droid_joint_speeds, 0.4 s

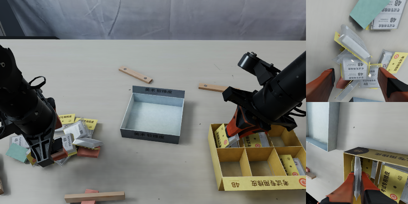R joints 3 109 -61 42 56 -26, 324 -161 64, -1 52 -85, 2 -85 -52, 8. L joints -8 99 -51 -11 34 -117, 313 191 46, 21 -14 -97, 92 36 15, 66. Camera -11 -12 476, 71 2 -71, 2 -100 -1

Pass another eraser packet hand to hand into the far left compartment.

[0.02, 0.02, 0.02, 0.03, -0.04, -0.02, 1.00, 0.00, 0.09, 0.01, -0.03, -0.10, 0.04, 0.34]
